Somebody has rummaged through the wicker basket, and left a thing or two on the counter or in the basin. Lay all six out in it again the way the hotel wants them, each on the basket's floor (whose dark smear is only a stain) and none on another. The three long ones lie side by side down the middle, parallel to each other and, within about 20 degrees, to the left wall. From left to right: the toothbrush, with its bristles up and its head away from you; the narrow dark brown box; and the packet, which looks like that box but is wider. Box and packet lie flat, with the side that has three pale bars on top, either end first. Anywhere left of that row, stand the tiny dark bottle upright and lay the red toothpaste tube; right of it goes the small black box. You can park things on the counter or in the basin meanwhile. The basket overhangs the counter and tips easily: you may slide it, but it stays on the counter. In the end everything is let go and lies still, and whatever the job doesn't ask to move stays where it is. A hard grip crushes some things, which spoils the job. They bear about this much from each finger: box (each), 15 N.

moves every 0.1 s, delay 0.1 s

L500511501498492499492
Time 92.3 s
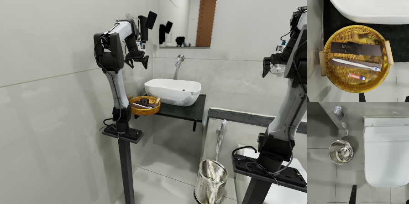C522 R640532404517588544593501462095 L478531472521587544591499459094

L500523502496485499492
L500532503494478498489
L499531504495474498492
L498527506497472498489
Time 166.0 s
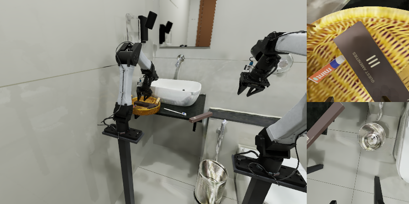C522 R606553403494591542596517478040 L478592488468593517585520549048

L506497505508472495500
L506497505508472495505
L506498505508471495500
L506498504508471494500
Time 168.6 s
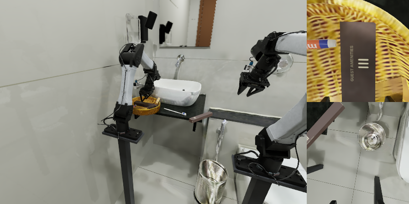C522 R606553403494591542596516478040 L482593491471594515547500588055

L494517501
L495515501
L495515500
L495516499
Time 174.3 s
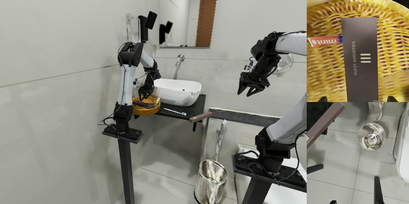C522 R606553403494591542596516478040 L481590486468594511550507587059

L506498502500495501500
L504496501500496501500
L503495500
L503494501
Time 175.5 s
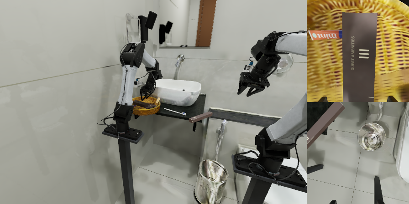C522 R606553403494591542596516478040 L483589486466594509544508589059

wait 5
L497510501499501500500
L494518501498502500500
L492524502497502500500
L492521500497502500500
L493519500
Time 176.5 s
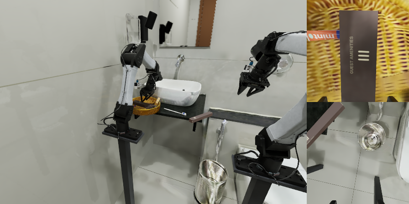C522 R606553403494591542596516478040 L483593486466594507545510589059

L496516500
L497516499
L497516499
L497516498
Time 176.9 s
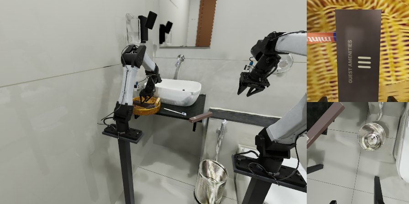C522 R606553403494591542596516478040 L482596486466594507545510589059

L497515498
L497515498
L497513499
L497510499499501499495
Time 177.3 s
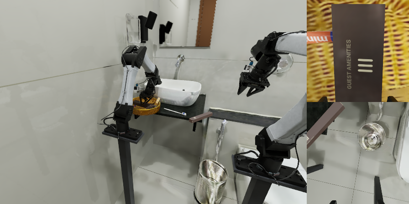C522 R606553403494591542596516478040 L482599486466594507545510589059

L497508499499501499495
L496507498499500499495
L496506497499500499495
L496506497499500499495
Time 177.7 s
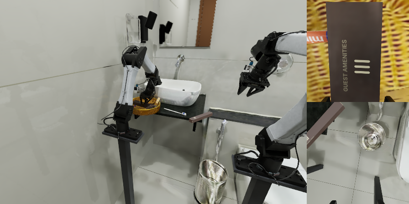C522 R606553403494591542596516478040 L482600486466594508546509588053

L497505497499500499495
L500502499500501499495
L501500500500501499495
L501500500500500499495
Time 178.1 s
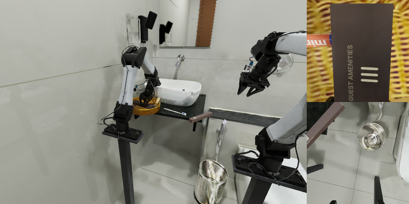C522 R606553403494591542596516478040 L481602486466594507546510588045

L501499500500500499495
L501499500500500499495
hold
hold
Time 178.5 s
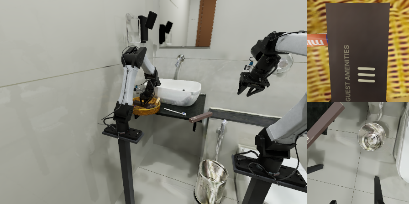C522 R606553403494591542596516478040 L481602486466594507546510588040

hold
hold
L500499499500500500495
L500499499500500500508
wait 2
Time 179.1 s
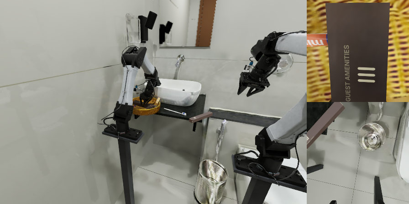C522 R606553403494591542596516478040 L481602486466594507546510588040

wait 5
L503486501505502506500
L506473503510504512500
L507461505514506517500
L508453509518507520500
L497452520518510516500
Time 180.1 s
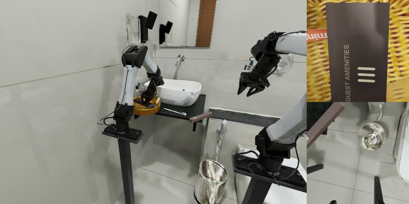C522 R606553403494591542596516478040 L484597485460590514551509586040

L488454529517513511500
L484463527512518505500
L485474522508522502500
L490487513504526501500
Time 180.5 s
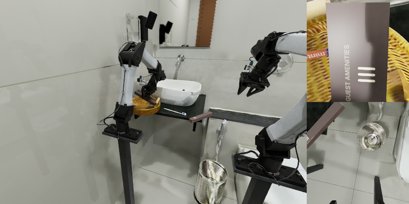C522 R606553403494591542596516478040 L482586489457585531561502579040

L497493510503528499500
L503496509502529497500
L506495510502529495500
L508496510501529495500
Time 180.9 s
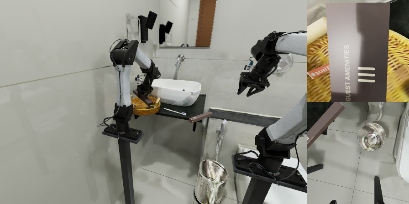C522 R606553403494591542596516478040 L478585487467586538579503562040

L509496509500530495500
L511498507499530495500
L512498505498530496500
L514498504498530496500
